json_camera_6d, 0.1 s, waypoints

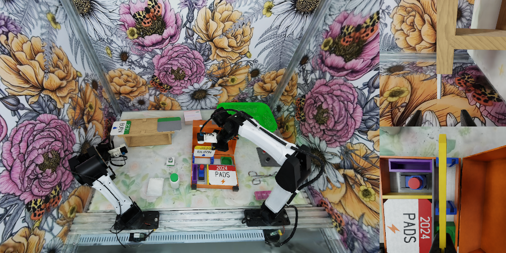R 119 109 809, -31 56 77, 3 -80 60, 5. L -458 80 921, -4 -74 67, 3 67 74, 41. Camera 881, 0 -65 -76
{"right": {"position": [0.119, 0.109, 0.809], "rotation": [-0.951, -0.204, -0.232, 0.027, -0.803, 0.595], "gripper": 0.005}, "left": {"position": [-0.458, 0.080, 0.921], "rotation": [0.998, -0.055, 0.006, 0.032, 0.668, 0.743], "gripper": 0.041}}

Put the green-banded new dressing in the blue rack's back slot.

{"right": {"position": [0.119, 0.116, 0.814], "rotation": [-0.953, -0.213, -0.217, 0.040, -0.795, 0.605], "gripper": 0.000}, "left": {"position": [-0.457, 0.080, 0.920], "rotation": [0.998, -0.067, 0.007, 0.040, 0.671, 0.740], "gripper": 0.042}}
